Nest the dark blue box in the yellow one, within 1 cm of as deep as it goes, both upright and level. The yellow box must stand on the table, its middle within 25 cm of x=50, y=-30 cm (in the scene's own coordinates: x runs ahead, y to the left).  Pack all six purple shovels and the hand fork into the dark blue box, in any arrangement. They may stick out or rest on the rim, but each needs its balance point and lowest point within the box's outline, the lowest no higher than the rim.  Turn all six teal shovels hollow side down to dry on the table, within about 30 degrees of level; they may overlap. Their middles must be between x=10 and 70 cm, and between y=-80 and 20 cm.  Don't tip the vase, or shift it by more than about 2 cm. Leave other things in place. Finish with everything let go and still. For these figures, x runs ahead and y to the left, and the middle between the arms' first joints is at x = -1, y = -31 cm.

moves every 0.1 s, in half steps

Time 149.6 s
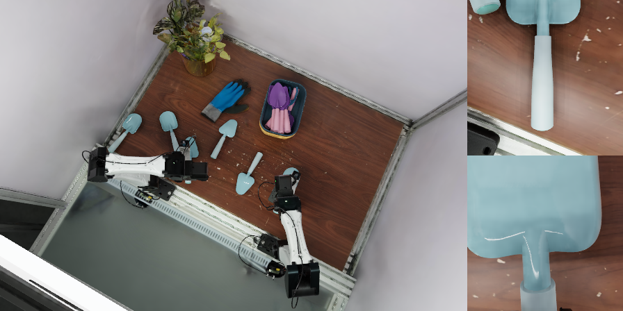C577 R551856285511597522588500453021 L454843309500599516600500497052

hold
hold
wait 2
R499520503 L502522499
R499542503 L501542497
R499560503 L498562496
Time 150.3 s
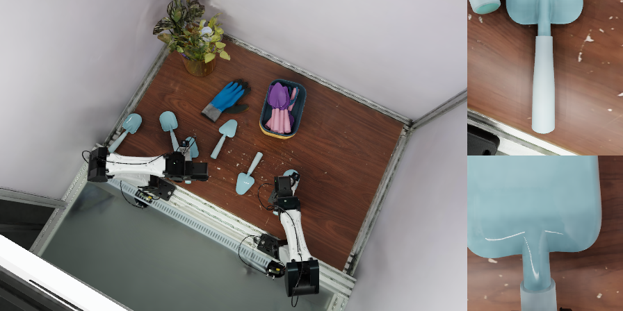C577 R552860284512597519588499453021 L454845308500599516600501497052

R498560510 L496572496
R497542521510500502500 L502572495499502498500
R496526527513500503500 L506570495
R497508529513500503500 L508572494499502494500
R496500522510500502500 L508572494499502494500
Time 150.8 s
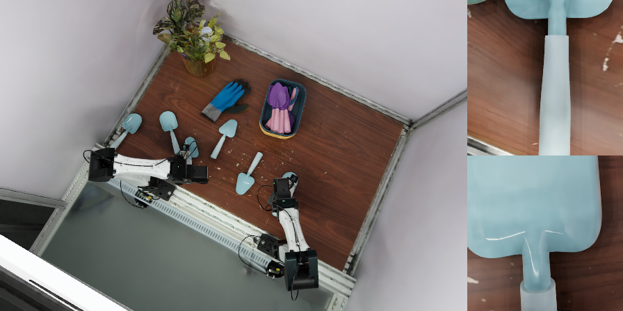C577 R552868284512597519588499453021 L452858308497599516600503496052

R497498517508500503519 L509572495499502494500
R497498513505500502519 L510570497499502494500
R498498510505500502513 L512556496499502494500
R497500508 L510542497499502494500
R496470509505500506500 L511526499499502494494
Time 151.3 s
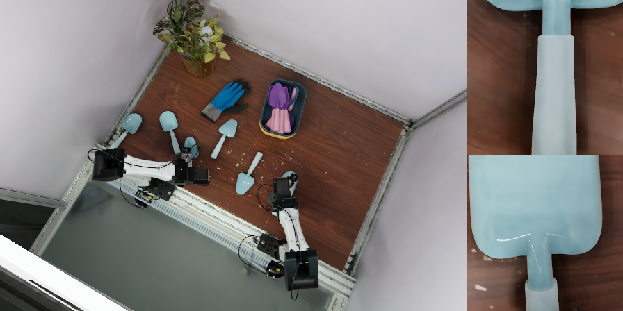C577 R552868285512597522588500453039 L453868308499599516600502496051

R491440509507498510500 L505518497500502496494
R489418510506498512500 L499514498499502498489
R479410520513498525500 L495512498500502500489
R471422517512494537500 L492512497500502500489
R462442514514492545500 L490512498500502500489
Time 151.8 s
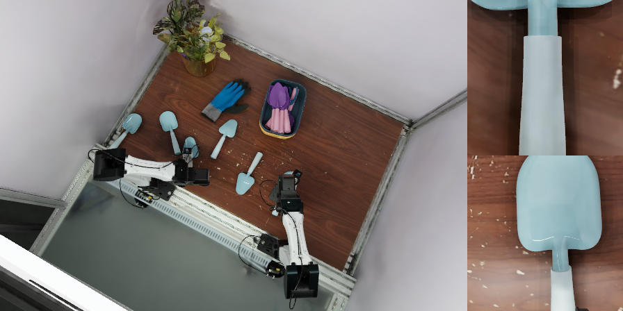C577 R550855289502595530587514452039 L453869308500599516600500496033

R454450521516490550500 L493510499500502500489
R452456524517488547505 L502474499498502496489
R454456528520488544505 L511440499498502492489
R455454531523488540500 L513414500497502490489
R455448539527488545500 L531408500494504479494
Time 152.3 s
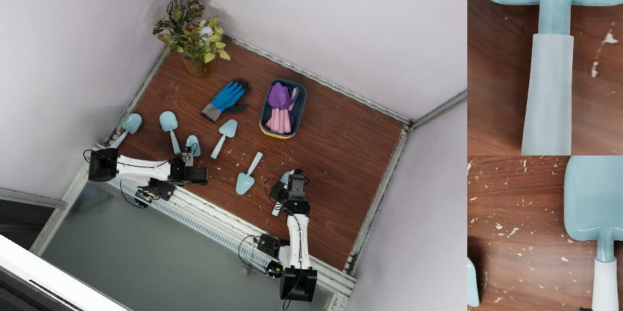C577 R545851291478591535580538454044 L456862308507598516600494495024

R452442542531488547500 L536416500491506469494
R449440546533488553500 L540434500488508463494
R447438547534488554500 L550446497486510458504
R448440544534490554500 L563452495486512454500
R448444540532490555500 L573454494485512447500
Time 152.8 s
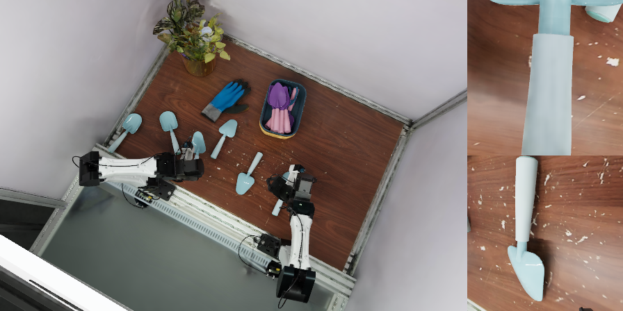C577 R538844298454575548567565463044 L462851309530595511595471493024

R447444538531490556506 L580454493485514443500
R450442539532490558506 L580456493486514442500
R451438540532490558500 L581456493486516442500
R453436540533490557500 L586450493486516437500
R455430540535490556500 L589446493487516435500
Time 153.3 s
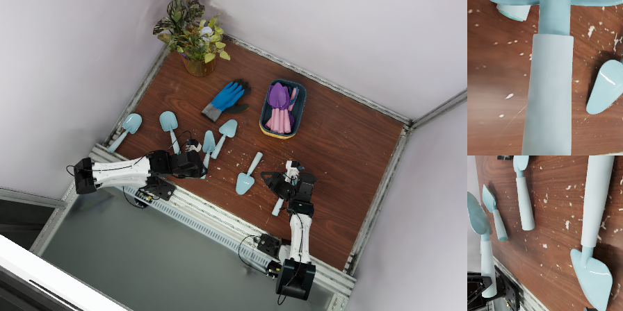C577 R531839304433550555543586473049 L473847309557582503582444493024

R457428540535490556500 L589440495488516432500
R458422541537490555500 L591434494488516432500
R457418540539490554500 L592426496489516429500
R456412538542490553505 L592422496490518427500
R460404536544490552505 L592418496492516426500
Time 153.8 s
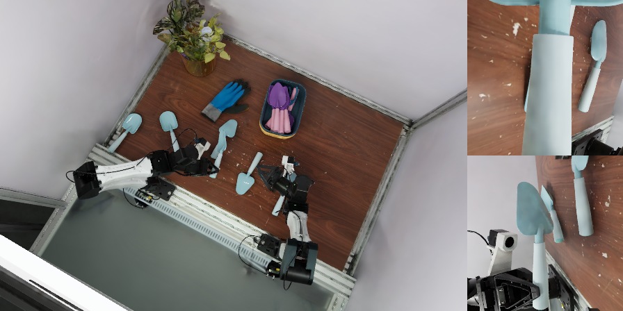C577 R525835311423521560512597482052 L485844309579561494561421494024

R472410525541492537500 L590414497491516424500
R479418513538492526500 L589404498492516421500
R487430500532492515500 L567410500494512436500
R490442494528494506500 L560404499497512437500
R491462491519494502500 L555402499498510438500
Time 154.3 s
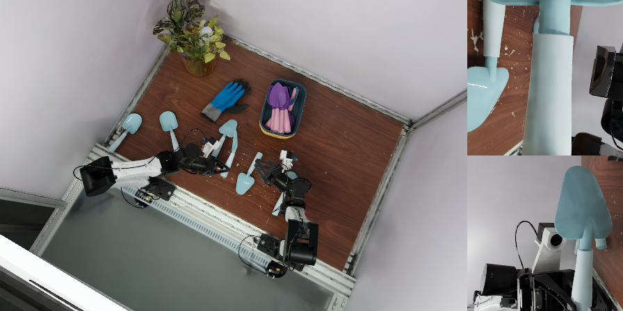C577 R522827314421502561498600494054 L497839310592537487537407498024

R493478490513494498500 L553414498498510443500
R494486492510494497500 L538424499499510453500
R495488494508494498500 L532420497501510453500
R497490495506496499500 L527422495502510454500
R498494496 L525434496502508459500
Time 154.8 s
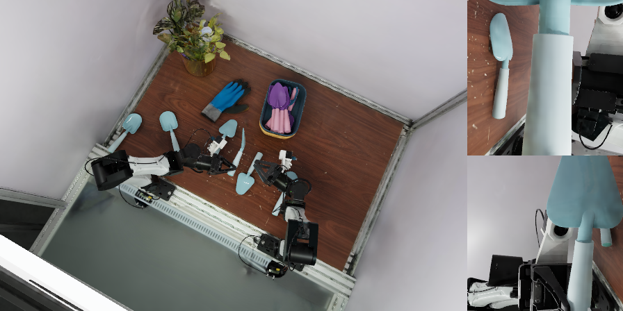C577 R522825313419500559499600498054 L503835310597521485522402501024

L521438496501508462500
L521434496501508462500
L520436495502508463500
L514440493503508465500
L510442493505508470500
